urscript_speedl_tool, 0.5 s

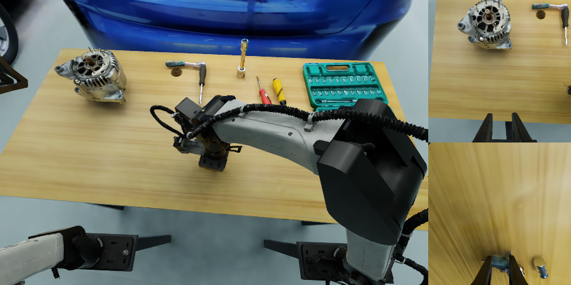R -4 558 191, 0 100 -1, 25 0 97, 20. L -351 260 235, 1 89 46, 100 1 -4, 21. Camera 575, -1 91 41, 100 2 0

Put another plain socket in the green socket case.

speedl(in_tool([-0.008, 0.001, -0.082, 0.00, 0.00, 0.02]), a=5) # right
rq_move(212) # right
speedl(in_tool([0.000, 0.000, 0.000, 0.00, 0.00, 0.00]), a=5) # left
rq_move(205) # left
